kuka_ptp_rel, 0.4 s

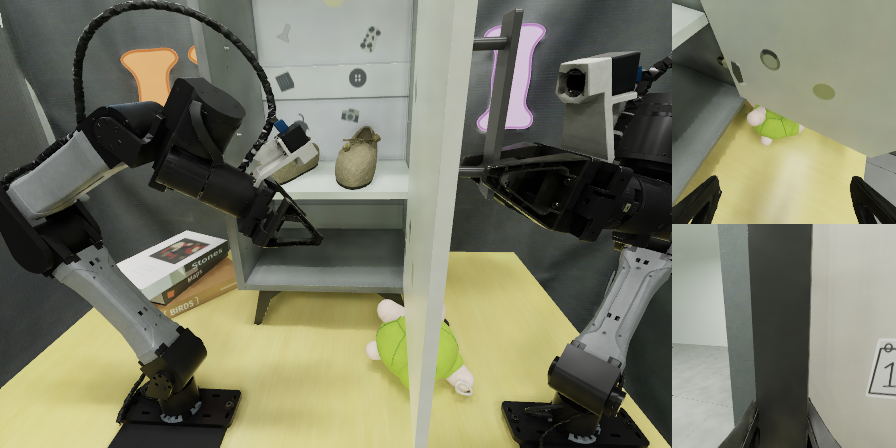R joints 133 38 52 4 27 -9, -113 -97 472, -25 93 28, 97 26 0, 30. L joints -99 54 81 -66 -24 -22, 29 89 357, 29 -77 -57, -92 -38 5, 92. Camera -409 5 555, 91 8 -41, 8 -100 -3

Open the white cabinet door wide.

R: PTP_REL {A1 0.25, A2 0.07, A3 -0.02, A4 0.15, A5 0.24, A6 -0.10}
R: GRIP(0.0)
L: PTP_REL {A1 -10.02, A2 -8.32, A3 -8.25, A4 1.46, A5 13.77, A6 6.26}
L: GRIP(93.2)
